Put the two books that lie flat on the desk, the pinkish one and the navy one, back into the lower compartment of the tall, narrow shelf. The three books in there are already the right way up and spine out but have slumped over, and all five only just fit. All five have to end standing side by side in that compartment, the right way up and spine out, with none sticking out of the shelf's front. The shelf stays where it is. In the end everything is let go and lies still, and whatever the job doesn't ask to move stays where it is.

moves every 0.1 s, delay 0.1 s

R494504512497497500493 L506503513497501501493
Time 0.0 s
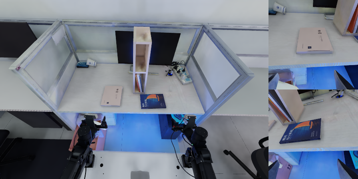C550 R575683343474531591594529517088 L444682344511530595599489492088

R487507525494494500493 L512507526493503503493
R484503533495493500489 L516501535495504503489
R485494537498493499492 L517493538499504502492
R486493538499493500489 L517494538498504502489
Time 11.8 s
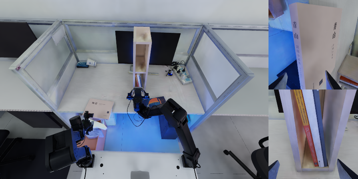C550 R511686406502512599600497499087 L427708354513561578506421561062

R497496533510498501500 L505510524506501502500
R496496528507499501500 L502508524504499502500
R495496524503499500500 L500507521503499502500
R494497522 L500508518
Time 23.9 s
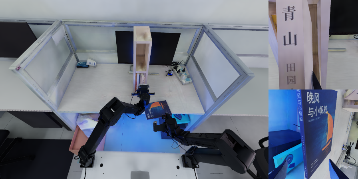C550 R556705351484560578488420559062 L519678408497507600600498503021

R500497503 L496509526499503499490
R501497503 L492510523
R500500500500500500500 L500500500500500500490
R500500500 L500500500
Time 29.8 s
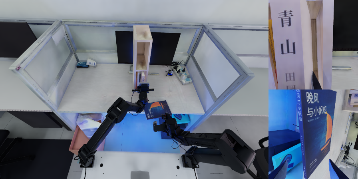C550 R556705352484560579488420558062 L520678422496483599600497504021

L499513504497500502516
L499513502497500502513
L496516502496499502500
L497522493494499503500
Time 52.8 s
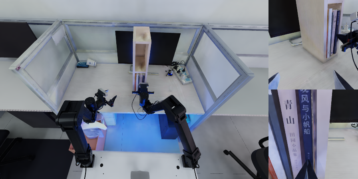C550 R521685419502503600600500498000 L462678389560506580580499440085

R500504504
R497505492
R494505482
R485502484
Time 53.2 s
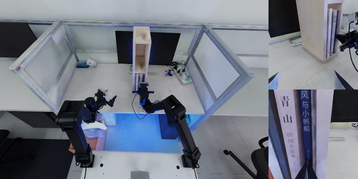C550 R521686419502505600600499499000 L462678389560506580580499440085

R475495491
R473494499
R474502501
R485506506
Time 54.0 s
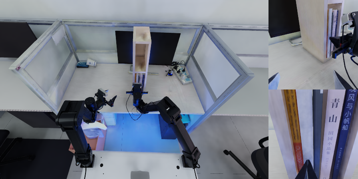C550 R509685419502503600600500499000 L462678389560506580580499440085

R499503504
R500502488
R501501473
R502495464500499500521
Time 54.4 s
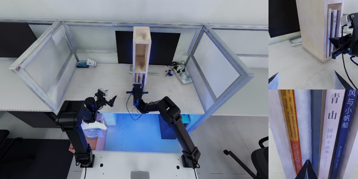C550 R510687417502505600600498499000 L462678389560506580580499440085

R500486463502499502521
R503485468502501502540
R505488474501502501536
R504490479501501501524
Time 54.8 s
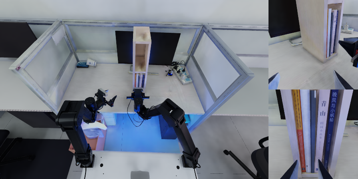C550 R510683404500505600600498500038 L462678389560506580580499440085

R503493488501500501508
R502495490501500501535
R502495489500501501534
R501494488501501501522
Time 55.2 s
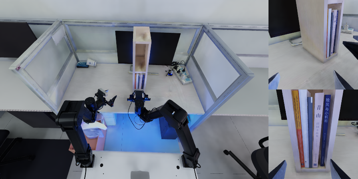C550 R512681399501505600600498500074 L462678389560506580580499440085

R501495490501501501505
R502497492
R502496493
R501495492
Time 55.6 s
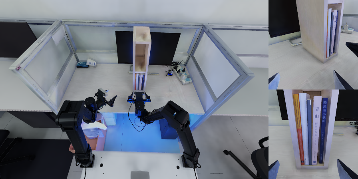C550 R512680395501504600600498499087 L462678389560506580580499440085

R501496492
R501497495
R500498498
hold
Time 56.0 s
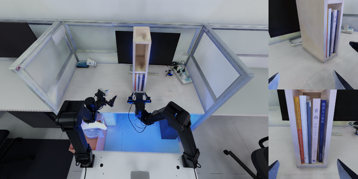C550 R512679393501504600600498499087 L462678389560506580580499440085

hold
hold
hold
hold
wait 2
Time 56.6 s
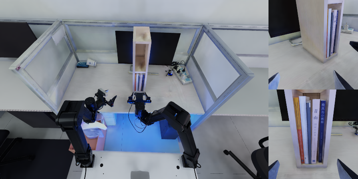C550 R512679393501504600600499499087 L462678389560506580580499440085

hold
hold
hold
hold
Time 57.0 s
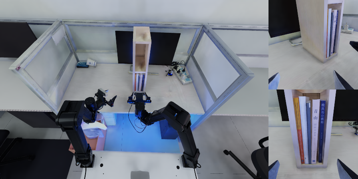C550 R512679393501504600600499499087 L462678389560506580580499440085

hold
hold
hold
hold
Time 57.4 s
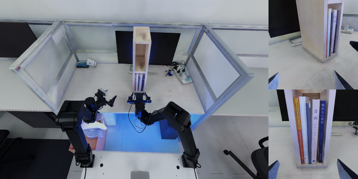C550 R512679393501504600600499499087 L462678389560506580580499440085

done
